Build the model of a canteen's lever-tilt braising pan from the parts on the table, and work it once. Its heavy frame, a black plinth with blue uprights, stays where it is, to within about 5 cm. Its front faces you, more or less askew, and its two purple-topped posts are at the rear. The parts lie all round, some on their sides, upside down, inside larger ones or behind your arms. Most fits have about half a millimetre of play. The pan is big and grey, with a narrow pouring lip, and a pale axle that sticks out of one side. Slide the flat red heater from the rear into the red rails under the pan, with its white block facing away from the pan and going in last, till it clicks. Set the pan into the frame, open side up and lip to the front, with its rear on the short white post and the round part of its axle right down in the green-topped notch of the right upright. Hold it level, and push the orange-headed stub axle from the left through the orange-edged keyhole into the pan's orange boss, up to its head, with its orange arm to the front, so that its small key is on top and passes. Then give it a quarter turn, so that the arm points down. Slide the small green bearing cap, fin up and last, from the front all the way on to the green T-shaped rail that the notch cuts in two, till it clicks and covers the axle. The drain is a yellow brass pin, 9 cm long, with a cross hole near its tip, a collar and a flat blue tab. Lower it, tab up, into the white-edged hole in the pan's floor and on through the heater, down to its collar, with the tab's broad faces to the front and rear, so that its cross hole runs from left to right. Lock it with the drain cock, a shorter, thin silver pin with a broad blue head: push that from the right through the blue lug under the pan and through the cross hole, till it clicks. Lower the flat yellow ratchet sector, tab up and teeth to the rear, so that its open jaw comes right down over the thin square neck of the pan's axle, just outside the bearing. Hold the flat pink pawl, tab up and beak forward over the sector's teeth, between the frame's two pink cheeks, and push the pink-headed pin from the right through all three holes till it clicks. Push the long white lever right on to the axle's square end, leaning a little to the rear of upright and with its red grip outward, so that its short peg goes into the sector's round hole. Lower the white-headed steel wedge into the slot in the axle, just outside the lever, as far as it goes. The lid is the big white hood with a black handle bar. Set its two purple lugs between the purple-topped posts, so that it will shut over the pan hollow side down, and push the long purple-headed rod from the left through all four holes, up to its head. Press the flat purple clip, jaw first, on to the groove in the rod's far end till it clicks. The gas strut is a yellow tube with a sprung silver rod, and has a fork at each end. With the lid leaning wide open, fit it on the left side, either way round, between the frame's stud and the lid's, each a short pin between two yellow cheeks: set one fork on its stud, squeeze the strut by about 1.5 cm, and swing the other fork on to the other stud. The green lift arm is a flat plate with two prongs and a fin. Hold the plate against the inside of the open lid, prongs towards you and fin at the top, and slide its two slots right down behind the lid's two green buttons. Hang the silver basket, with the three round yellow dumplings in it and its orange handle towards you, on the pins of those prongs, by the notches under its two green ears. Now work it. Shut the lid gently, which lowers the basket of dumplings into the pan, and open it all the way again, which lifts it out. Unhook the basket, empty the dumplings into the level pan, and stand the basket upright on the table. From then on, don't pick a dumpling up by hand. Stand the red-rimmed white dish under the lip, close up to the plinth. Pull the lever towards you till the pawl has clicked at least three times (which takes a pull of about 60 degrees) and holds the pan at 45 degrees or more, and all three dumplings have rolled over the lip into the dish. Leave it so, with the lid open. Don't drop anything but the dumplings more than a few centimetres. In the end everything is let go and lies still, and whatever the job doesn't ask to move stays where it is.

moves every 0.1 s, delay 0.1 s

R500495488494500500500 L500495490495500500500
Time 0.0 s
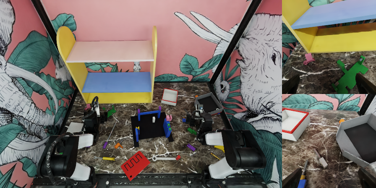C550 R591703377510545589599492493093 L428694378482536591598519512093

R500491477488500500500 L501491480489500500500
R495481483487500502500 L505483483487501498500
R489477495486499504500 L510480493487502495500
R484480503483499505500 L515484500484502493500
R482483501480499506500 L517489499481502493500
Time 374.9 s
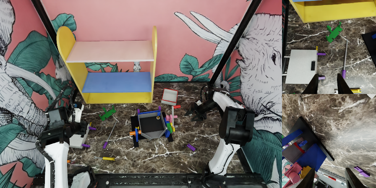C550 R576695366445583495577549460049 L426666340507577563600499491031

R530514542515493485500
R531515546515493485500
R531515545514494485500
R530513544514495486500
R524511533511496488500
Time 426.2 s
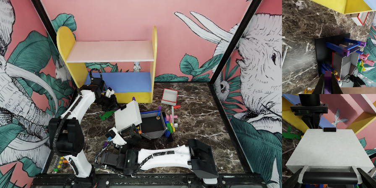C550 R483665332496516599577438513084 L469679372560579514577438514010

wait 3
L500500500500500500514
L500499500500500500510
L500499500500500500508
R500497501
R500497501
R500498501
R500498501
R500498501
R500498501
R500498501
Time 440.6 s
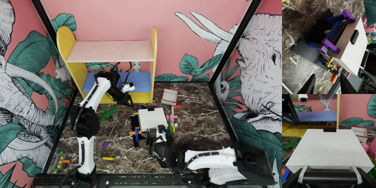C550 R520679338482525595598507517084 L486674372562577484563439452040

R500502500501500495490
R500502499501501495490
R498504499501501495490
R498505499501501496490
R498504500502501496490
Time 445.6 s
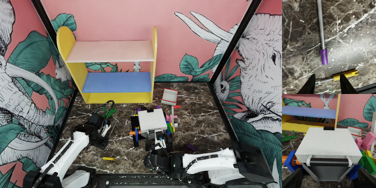C550 R520679330487526596599497515092 L446705325507599513594498466040

R509496500488498492500 L495506503504496501500
R514492500485499491500 L496503503504497501500
R518487499483499490500 L496503500502497501500
R520483497481499492500 L496504498501497501500
R521480495479499494500 L496504497501497501500
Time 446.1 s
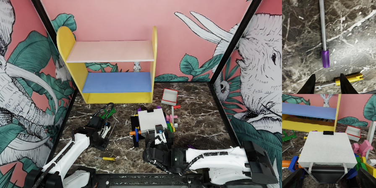C550 R521671332488535593599495515092 L445707326506599515594499466040

R531493502478499492500 L496503497
R540506510477499489500 L497501499
R544518513478498486500
R542519509478496488500
R539516506479495491500
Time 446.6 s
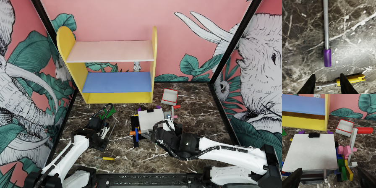C550 R533665339495552585599493510092 L444708325505598517595500469040

R541513505479495494500
R528511499484495496500
R527510495484494497500
R529509493484493499500
R539507496483495500500
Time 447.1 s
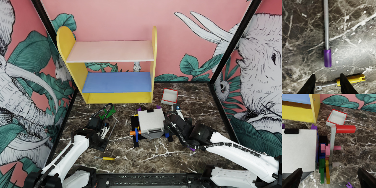C550 R547667345500565576599490509092 L444708325505598517595500469040

R542503493485495503500
R537502488486493504500
R530502486488492505500
R529504486489491504500
R529506488489491503500
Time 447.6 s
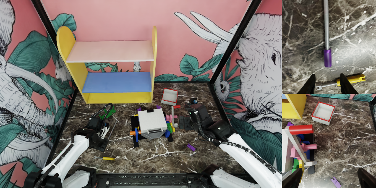C550 R567665347502572569600494504092 L444708325505598517595500469040

R522508488490490503500
R521508488491490503500
R522507487493489504500
R517505488494490504500
R515504486496492505500
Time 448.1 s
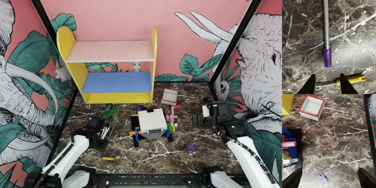C550 R583666347503577564600494502092 L444708325505598517595500469040

R511504486497492505500
R514503486498495506500
R509504487498496506500
R502505488498494506500
R498505489498494506500
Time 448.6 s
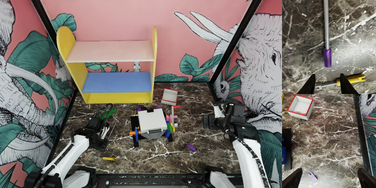C550 R595665345505577564600494499092 L444708325505599516595500469040

R498505489498495506500
R496505489499495506500
R495505489499495506500
R494505490499496506500
R493506490498496506500
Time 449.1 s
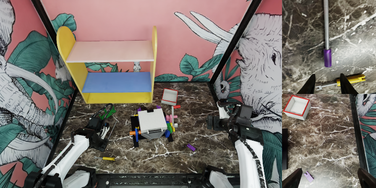C550 R600664344506576565600494497092 L444708325505599516595500469040

R494507490498496507500
R492507491498496507500
R489507492498495507500
R485507493498495507500
R486507493498495507500
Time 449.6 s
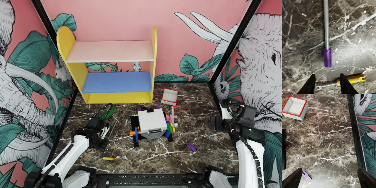C550 R602664343507575565600494497092 L444708325505599516595500469040

R486507493498495507500
R486507493498495507500
R488507493498496506500
R491506495498497504500
R495503497499499503500
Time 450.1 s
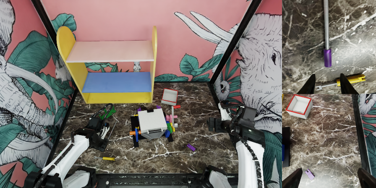C550 R599666342502576565600498500092 L444708325505599516595500469040

R498501500
hold
hold
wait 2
L501509501502500500500
L502515502504499500500
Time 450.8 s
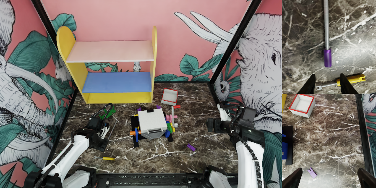C550 R598666341499577564600500501092 L444708325505599516595500469040

L503518504506499499500
L503514509508499499500
L504506513508499499500
L504503514508500499500
L504502513507500499500
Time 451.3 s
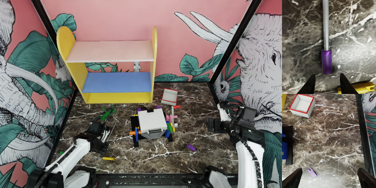C550 R598666341499577564600500501092 L444715323505598518595500470040

L503506510505500500500
L503507509504500500500
L503507509504500500500
L502505509504500500500
L502502508504500500500
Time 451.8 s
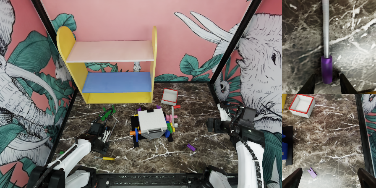C550 R598666342499577564600500501092 L444718325506598520596501470040

L502500508504500500500
L502499507504500500500
L502499507503500500500
L502499506503500500500
L502499506503500500500
L502499505
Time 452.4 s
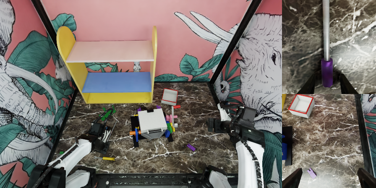C550 R599666342500577564600500500092 L445719326506597522596501470040

L501499503
hold
hold
hold
hold
L500500499500500500460
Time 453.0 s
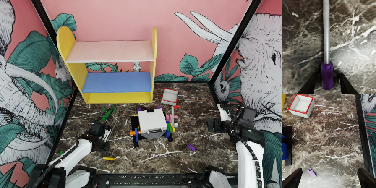C550 R599666342500577564600500500092 L445719327506597523596502471040

L500499499500500500460
L500500499500500500483
L500500499500500500486
L500500499500500500486
L500500499500500500486
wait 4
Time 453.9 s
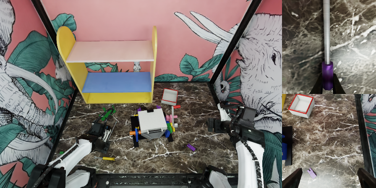C550 R599666342500577564600500500092 L445719327506597523596502471015

hold
hold
L500494500
L500489500
L500477501
L500466504
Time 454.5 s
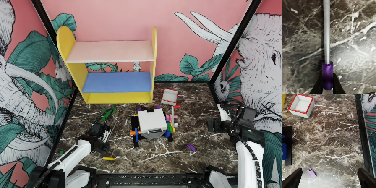C550 R599666342500577564600500500092 L445718325505597522596502471015

L501470507
L501481505
L500493500
L500496500
L501495503
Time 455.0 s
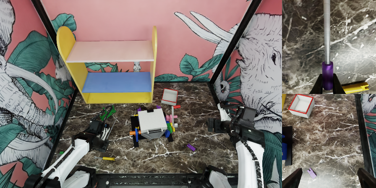C550 R599666342500577564600500500092 L445711326505597523596502471015

L501495505
L501495506
L501495506
L500497503
hold
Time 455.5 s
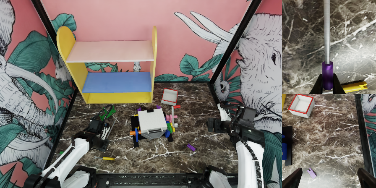C550 R599666342500577564600500500092 L445710327505597523596502471015

hold
hold
R495499502496495493460 L501496503499508501490
R490498505493490487460 L501491506497515502490
R482494509492485483476 L502486512497520502490
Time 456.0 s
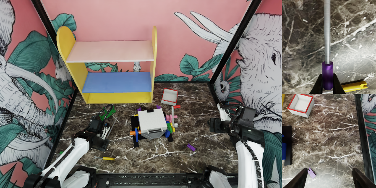C550 R596667342500578562600496505053 L445709328505597522594503466015

R480487511493484480500 L502485515497522501490
R480486510494484479500 L502486514496522500490
R480485508495484479500 L502488513496522500490
R481485507497485479500 L503488513496522500490
R480486507497485479500 L503488513497523499490
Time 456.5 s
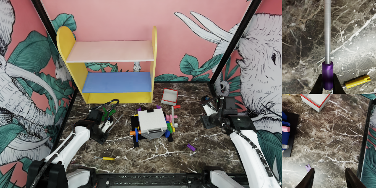C550 R585664348501583556593479529050 L445703335507598518585504447015

R479486506497485478500 L502488513497522498490
R479486506498485478500 L501489513497522498490
R480486505499486477500 L502491513497521498490
R480487504499486477500 L502492513497521497490
R479487503500486476500 L502493512497520497490
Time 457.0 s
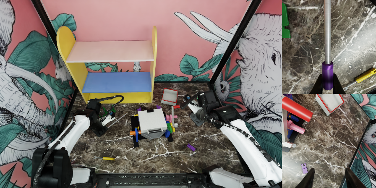C550 R572661351507583555576459551050 L444697343510598515570504429015

R479486504501486476500 L501493511497519497490
R477487503502486476500 L502494510497518496490
R476487504503486476500 L501495509497517496490
R472488505504486476500 L501496508497516496490
R470489505505486477500 L501497507497515496490
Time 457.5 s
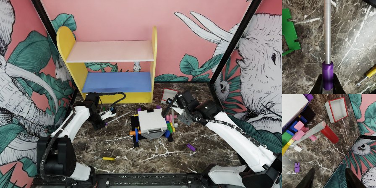C550 R556658352515579560546441566050 L443694351513598512553503415015

R482490504504491483500 L503498503498511496490
R482492504504492483500 L502499502498511495490
R477493504505491482500 L502499502497511495490
R479494504505491484500 L502499503497509495490
R473498503505490484500 L503500504498509495490
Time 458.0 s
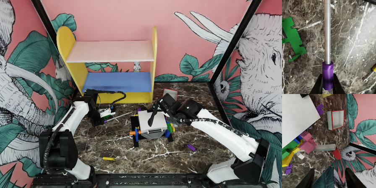C550 R545658353519574565526432569050 L442692355515598510544503410015

R473497504506490484500 L503500502498509495490
R473495505507491485500 L503500502498508496490
R467498504507489485500 L502500503498508495490
R466498504508488485500 L503500503498509495490
R469496505508489487500 L502500502497508495490
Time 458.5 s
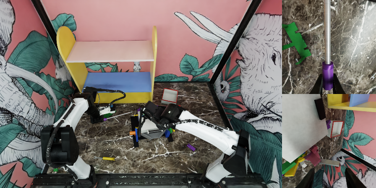C550 R532661353521568570504428569050 L441692358517598509535503407015

R466497503509489486500 L503500502497508495490
R465497503511488486500 L503500502497508495490
R468497502510490487500 L503501500497507495490
R467500499510489487500 L503501500498507495490
R467501498509489487500 L503501500498507495490
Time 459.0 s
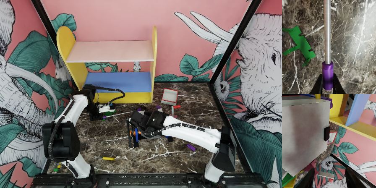C550 R517665352518560578482424562050 L440691361518598508528503404015

R470501497509490488500 L503501501497507495490
R472501496508491489500 L503502502497507495490
R476500497508493490500 L503502501497506495490
R479498497507494491500 L503502499497506494490
R484496498507496492500 L504502497497505495490
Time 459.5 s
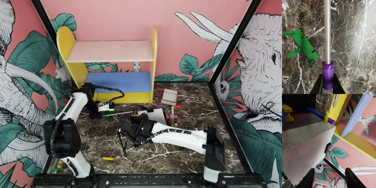C550 R505670349513553584464424554050 L439690364519598507520503402015

R492494500506498494500 L506502500498505495490
R497493502505499496500 L509502502498505495490
R499492503504500497500 L509502502497504495490
R500493503504500497500 L512502499497503495490
R501493502503500496500 L514503496497502495490
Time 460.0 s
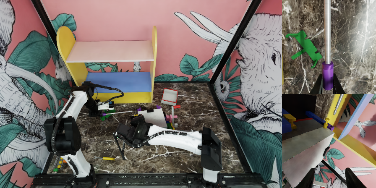C550 R503670348513551585462423551050 L439690366520598508517504402015

R501493502503500496500 L516503495497502495490
R500494502503500497500 L518503495497502495490
R501497501502500497500 L517503496497501495490
L513503496497500495490
L510503496497500495490
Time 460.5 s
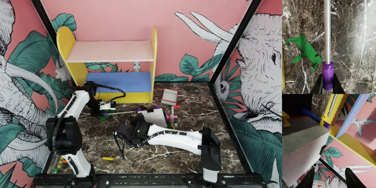C550 R503668349514547587460422549050 L442690366521598507515504401015

L508503497497500496490
L508503497497500496490
L508503496497500496490
L508503496497500496490
L507503496497500496490
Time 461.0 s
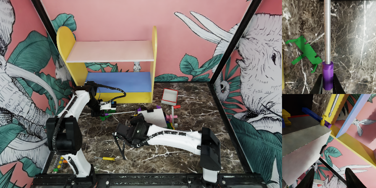C550 R503668349514547587459423549050 L443690366522597507515503401015

L505502497497500497490
L503501497
L502500498
hold
hold
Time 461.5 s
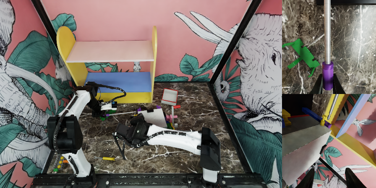C550 R503668349514547587459423549050 L444691365524597504515500401015

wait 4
L502500500500500499490
L505500499500499498490
L506500499
L505501499
L503501500
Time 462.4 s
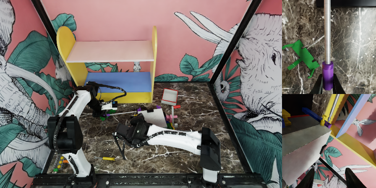C550 R503668349514547587459423549050 L446691365526597504516500401015

hold
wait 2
L502501500
L502502500
L505502500
L507502500
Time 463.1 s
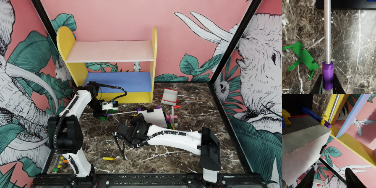C550 R503668349514547587459423549050 L446691365526596504516500401015

L507502500
L505502499
L502502500
hold
hold
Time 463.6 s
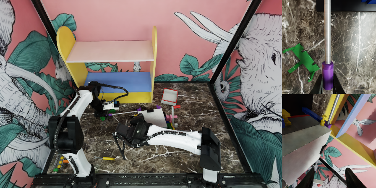C550 R503668349514547587459423549050 L448691366526596504516500401015

hold
hold
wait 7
L504500500500500499490
L508500501500500498490
L511500501500500497490
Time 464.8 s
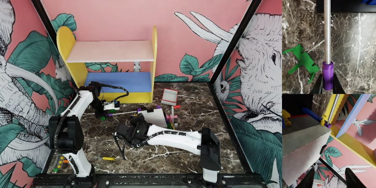C550 R503668349514547587459423549050 L449691366527596504516500401015

L511500501500500497490
L511500501500501497490
L512499502
L513499502
L514499502
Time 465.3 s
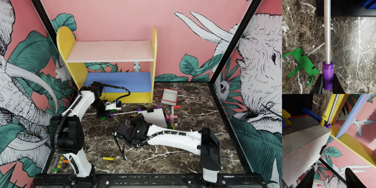C550 R503668349514547587459423549050 L451691366527596504516500401015

L512498502
L508498502
L505498501
L504498501
L504498502
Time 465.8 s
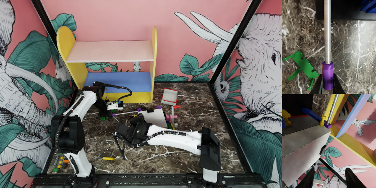C550 R503668349514548587459423549050 L454692366528596505516500401015

L504498501
L504498501
L503497501
L503497501
L502497501
L501497501
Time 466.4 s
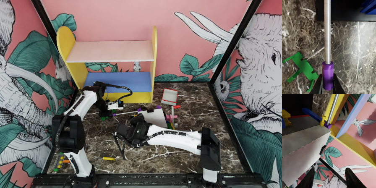C550 R503668349514548587459423549050 L454692366529596504516499401015

L501497501
L501497500
L501497500
L501498500
L501498500
L501498500
L501498500
L501498500
L501498500
L501498500
L507499501
L512499502500500498490
L516499503500500497490
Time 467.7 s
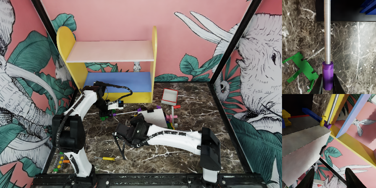C550 R503668349514548587459423549050 L455692367529596504516499401015

L515499502
L515500502500500497490
L516500503500500497490
L517500503500501497490
L517500503500501497490
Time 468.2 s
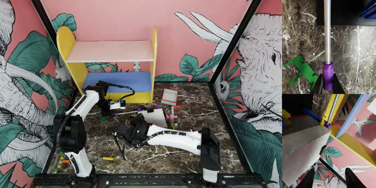C550 R503668349514548587459423549050 L458691367528596505516500401015

L517501503
L514501502
L511501501
L508501501
L508501500
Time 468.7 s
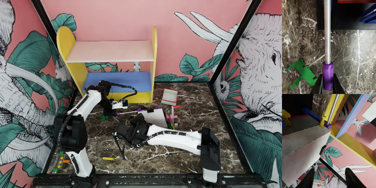C550 R503668349514548587459423549050 L461691368529596505515501401015

L508501500
L507501501
L507501500
L505501500
L503500500
L502500499
hold
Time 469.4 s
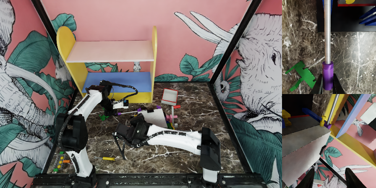C550 R503668349514548587459423549050 L462692368530595505515500401015

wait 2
L508499500499500498490
L513499501
L516499502499500497490
L513498502
L510498501
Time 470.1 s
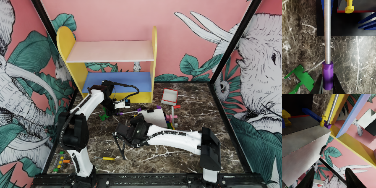C550 R503668349514548587459423549050 L465692369532595504515499401015

L510498501
L511498502
L511497502
L511497502
L508497502
